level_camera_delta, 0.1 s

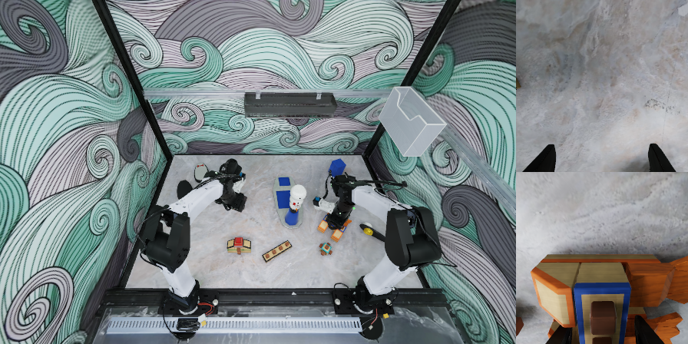R 331 823 427, 0 100 2, 64 -1 77, 48. L -97 765 483, 9 96 26, 93 1 -37, 74. Camera 869, 0 75 66, 100 0 0

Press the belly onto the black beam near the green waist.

R500500500500500500499 L479490536510490498506
